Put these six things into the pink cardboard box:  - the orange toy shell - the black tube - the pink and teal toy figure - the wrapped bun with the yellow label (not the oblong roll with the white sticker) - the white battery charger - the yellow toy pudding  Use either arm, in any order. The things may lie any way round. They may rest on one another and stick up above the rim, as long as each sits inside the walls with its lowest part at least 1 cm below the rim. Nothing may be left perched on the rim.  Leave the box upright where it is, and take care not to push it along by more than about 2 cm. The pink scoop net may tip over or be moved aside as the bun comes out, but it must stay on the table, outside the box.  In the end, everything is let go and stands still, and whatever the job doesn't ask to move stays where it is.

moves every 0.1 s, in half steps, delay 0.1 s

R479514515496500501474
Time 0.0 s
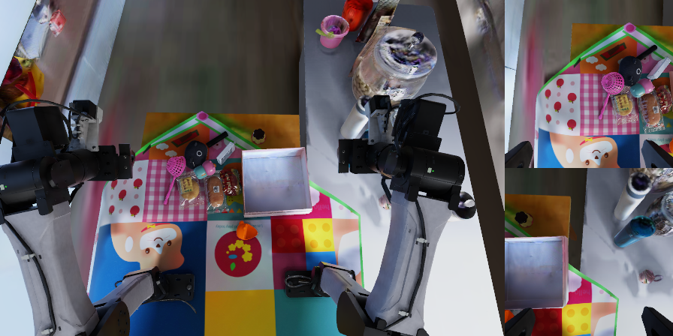C571 R563648312502588548600496504092 L426647309501587549600497504092

R458530532494500499474
R462530531494500499487
R462536540492504500500
R461532546494508499500
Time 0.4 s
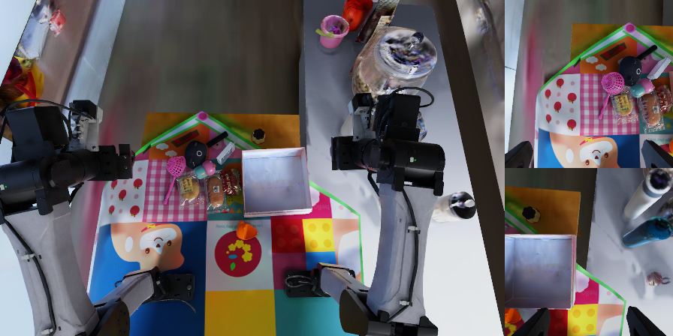C571 R556652315500590544600497508066 L426647309501587549600497504092

R449538555493508497500
R461530544496508499500
R465528545498510499500
R461528546498510499500
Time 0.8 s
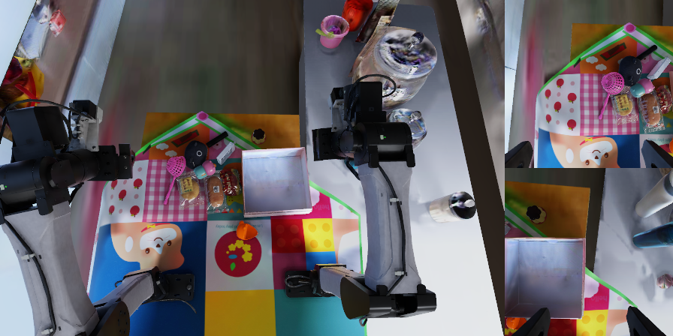C571 R549658321500592539600497508066 L426647309501587549600497504092

R447536554495508497500
R457528545498506499500
R460520548500508498500
R459514553502508500500
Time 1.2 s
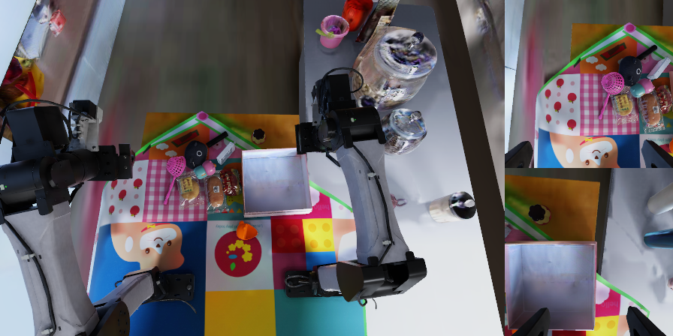C571 R541666326501595532600496508066 L426647309501587549600497504092

R444520560500506498500
R456518549500506498500
R456520547498508499500
R456520547498508499500
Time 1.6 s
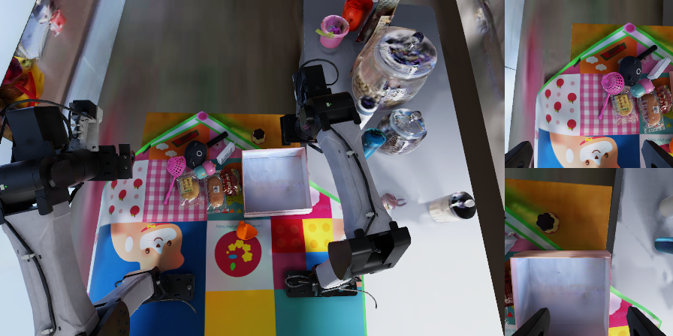C571 R533671333501596529600496507066 L426647309501587549600497504092

R445526556498506499500
R458526539496504499500
R457530537493506497500
R456528539493506497500
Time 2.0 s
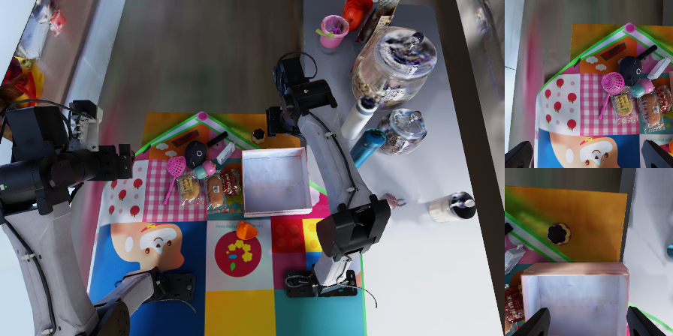C571 R525676341502597526600497507066 L426647309501587549600497504092

R445534546493504497500
R460534524489504496500
R467544516486504495500
R469550516485504495500
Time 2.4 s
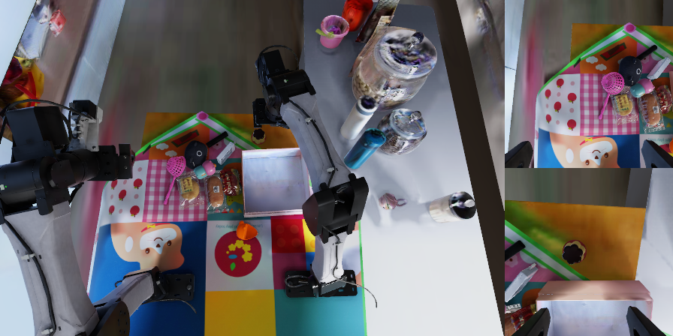C571 R517682349501597525600498507066 L426647309501587549600497504092

R463558519485504495500
R469554509485504495500
R481554496486504495500
R490544492489502496500
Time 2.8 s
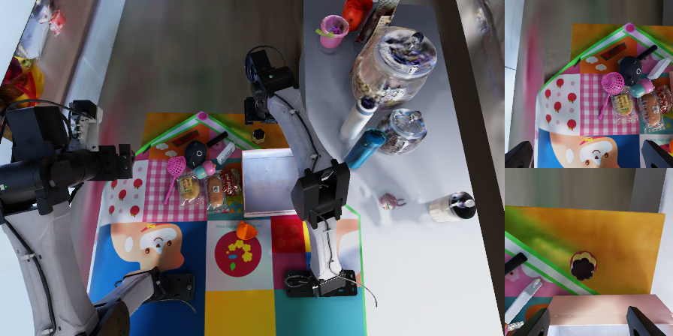C571 R511690354502598521600497506066 L426647309501587549600497504092

R492540494491502498500
R492548494491502498500
R491552496493502497500
R489548498493502497500
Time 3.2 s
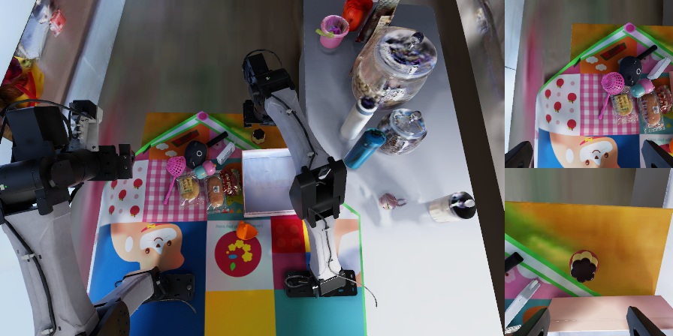C571 R511694353502598519600497505066 L426647309501587549600497504092

R488542501
R488538503
R490538500
R491538498
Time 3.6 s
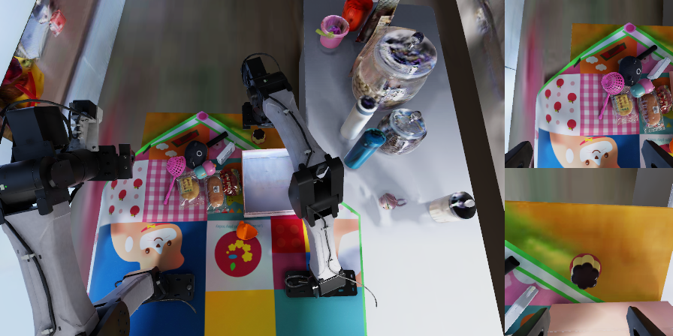C571 R510697354503598518600497505066 L426647309501587549600497504092

R493536496493500497500
R493530496493500497500
R493526496
R495522495
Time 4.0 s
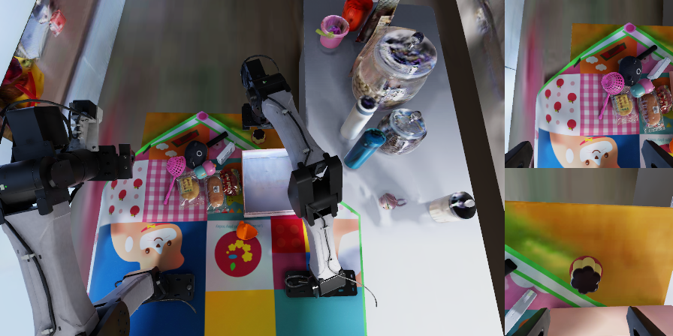C571 R510699354503598518600496505066 L426647309501587549600497504092

R495518495
R493518496
R493518496
R493518496
R493518496
R493516496
R495514495
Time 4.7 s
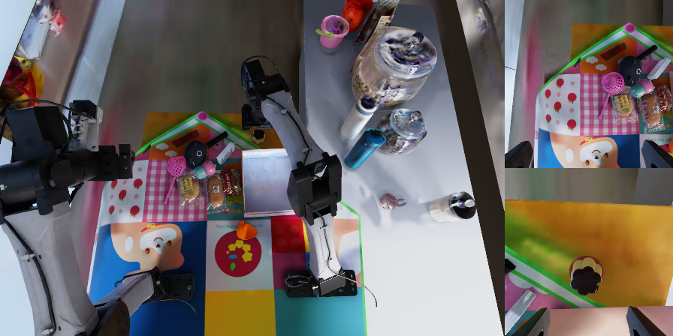C571 R509701354503599517600496505066 L426647309501587549600497504092

R497506497
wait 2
R498516500
R497532505
R497548503
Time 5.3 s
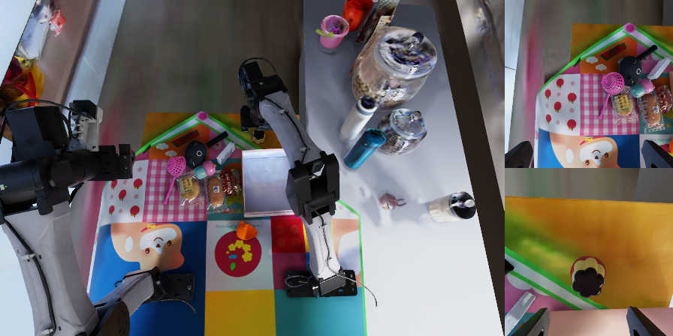C571 R509702354503599516600496505066 L426647309501587549600497504092

R499560502
R498546500
R497540505
R497534505
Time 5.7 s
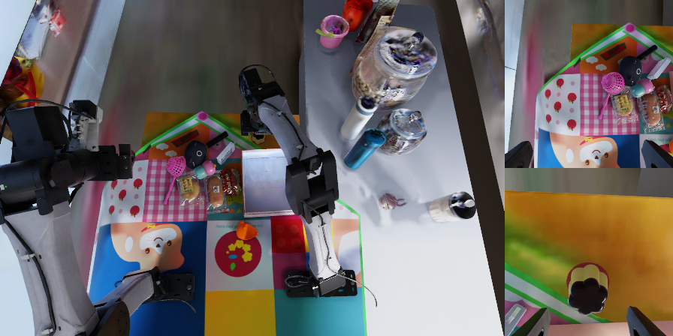C571 R509709354504599515600495505066 L426647309501587549600497504092

R499536502
R500528500
R499526502
R499524502
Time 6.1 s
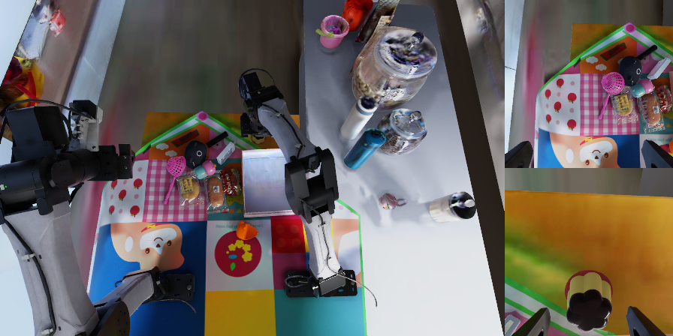C571 R508713354503599516600496505066 L426647309501587549600497504092

R500528498
R501532496
R501532496
R501526498
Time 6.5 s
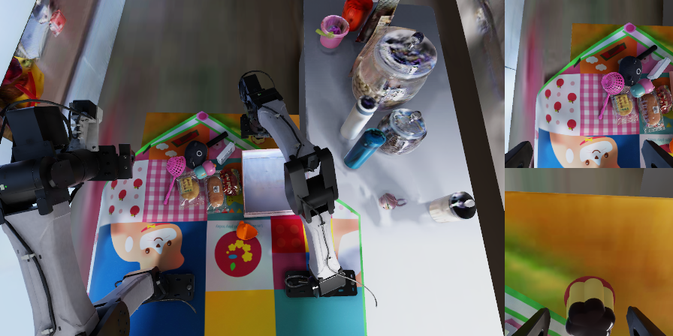C571 R508715354503599516600496505066 L426647309501587549600497504092

R501520498
R501514498
R501512498
R501512496
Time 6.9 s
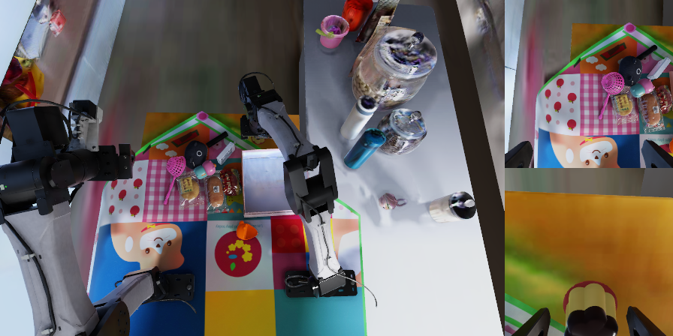C571 R508717355503599517600496505066 L426647309501587549600497504092

R503512495
R503512495
R503512495
R503512493
R503512493
R503512493
R503512495
R503512495
R501510496
R501508496
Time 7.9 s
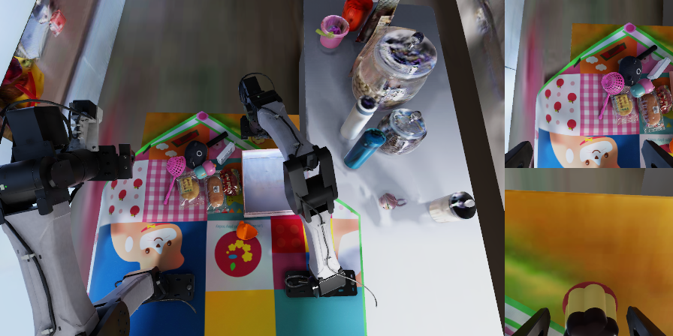C571 R508717355503599516600496505066 L426647309501587549600497504092

R501508496
R501508496
R501508496
R501508496
R501508496
R501506498
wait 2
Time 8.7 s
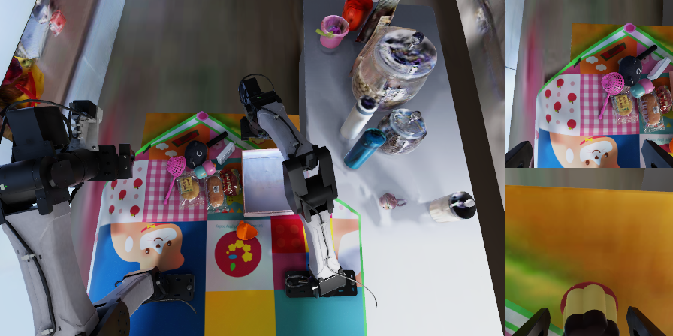C571 R508718354504599515600496505066 L426647309501587549600497504092

hold
R500500500502500500460
R500500500502500500460
R500500500500500500460
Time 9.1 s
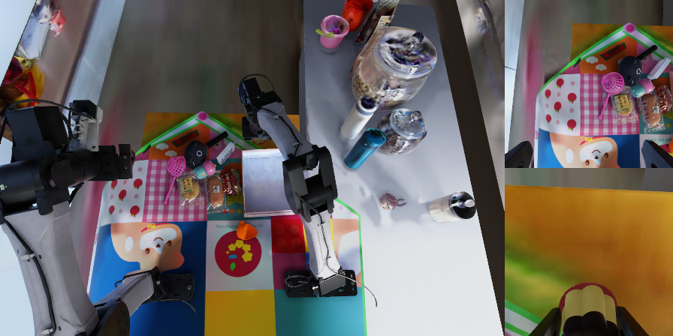C571 R508718354504599516600496505047 L426647309501587549600497504092

R500498500500500500460
R500498500500500500460
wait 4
R500470500
R500440500
R502394500
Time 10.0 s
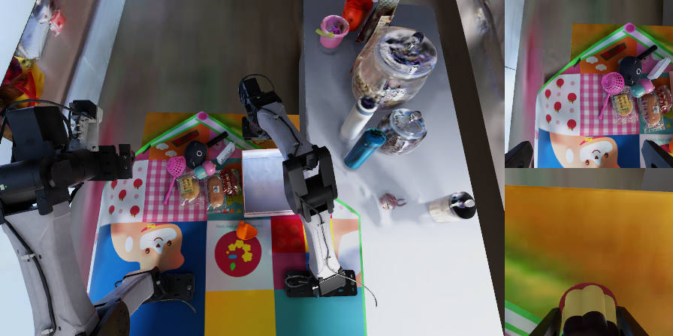C571 R508718354503599516600496505047 L426647309501587549600497504092

R503360495
R519356459498502499490
R537370421493502497490
R550406390489502496490
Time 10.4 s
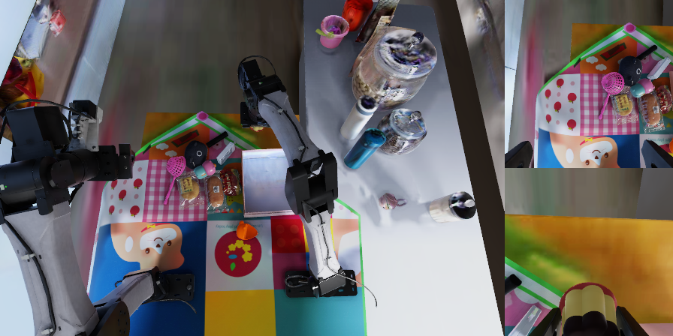C571 R508702357502598520600497505047 L426647309501587549600497504092

R554418387
R553430395
R537446432
R534456443507502503490
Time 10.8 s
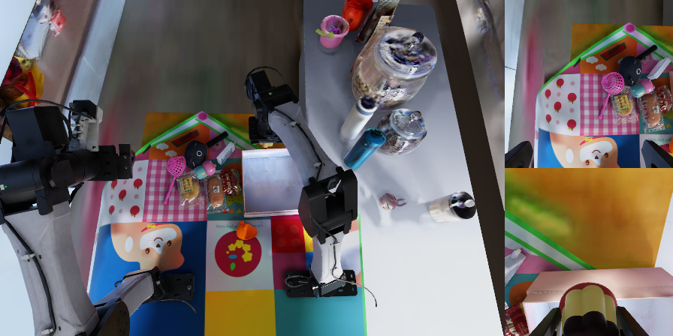C571 R514695339505599512600495505047 L426647309501587549600497504092

R536462442509502504490
R544466426509502504490
R534456451514502505490
R532466460516502507490
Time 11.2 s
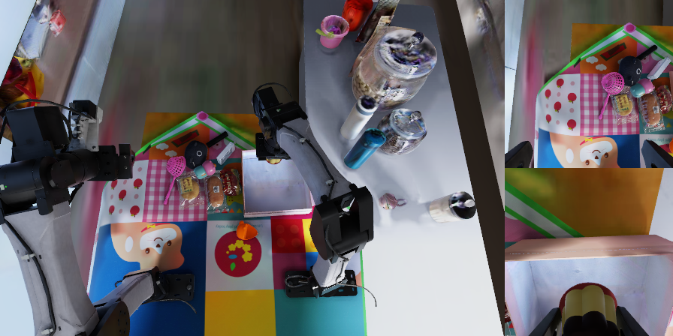C571 R519695327506599509600494505047 L426647309501587549600497504092

R534488459515502505490
R544508440511504504490
R533494464514502505490
R520504489516502507490
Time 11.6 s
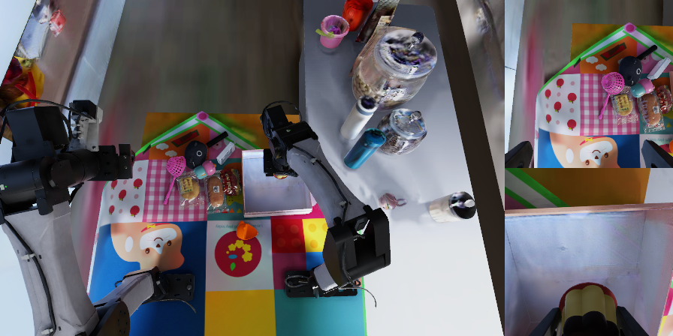C571 R525698316506599509600493504047 L426647309501587549600497504092

R512526506518502506490
R512548499514500505490
R511532504514500505490
R504518518518500506490
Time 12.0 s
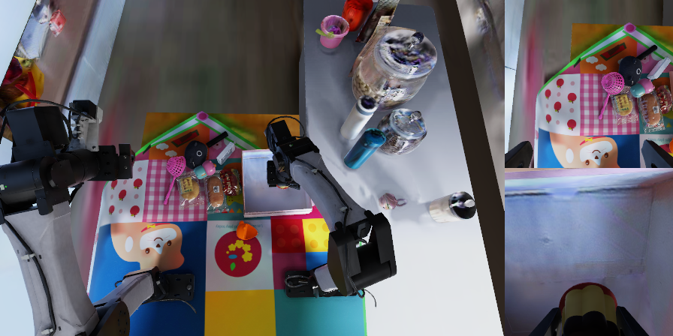C571 R527707312506599508600493504047 L426647309501587549600497504092

R500510525518500506490
R501514520516500507490
R502512518514500505490
R504512516511500504490
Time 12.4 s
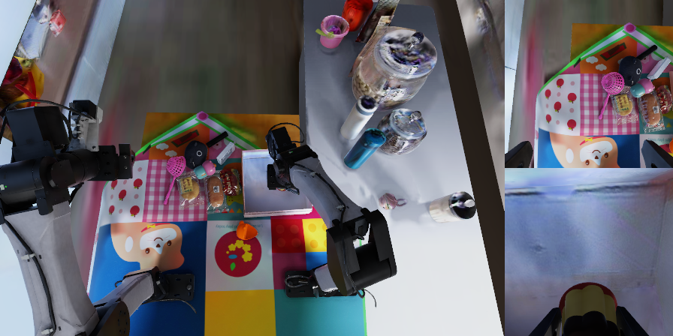C571 R527712313505599512600495503047 L426647309501587549600497504092

R504508516509500504490
R504508516507498503490
R505510511506498501490
R506514509
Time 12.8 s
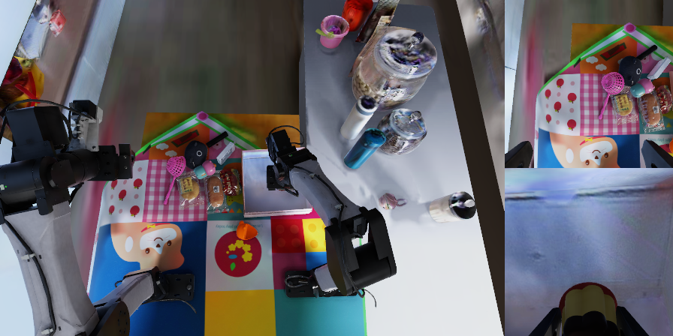C571 R526715314504599514600496503047 L426647309501587549600497504092

R508514506
R506508509
R506502509
R506498509
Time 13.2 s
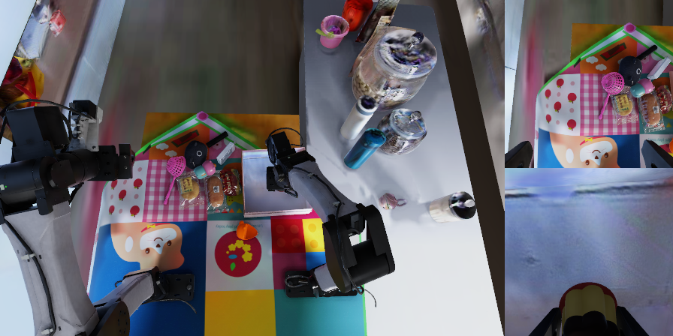C571 R526717314504599515600496503047 L426647309501587549600497504092

R508498506
R508498506
R507498504
R507498504
R507498504
R507498504
R507498504
R507498504
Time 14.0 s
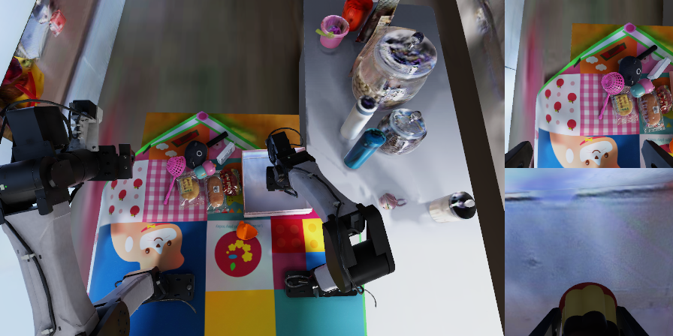C571 R526717314504599515600496503047 L426647309501587549600497504092

R507498504
R507498504502500501514
R507498504502502501512
R505498503502502501511
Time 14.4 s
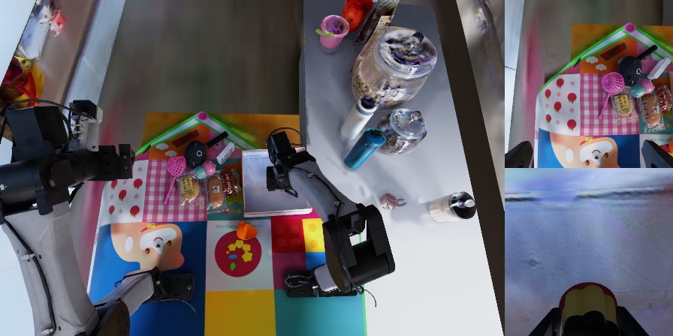C571 R527718314504599515600496504053 L426647309501587549600497504092

R500494502
R499492502
R499492502
R498462500
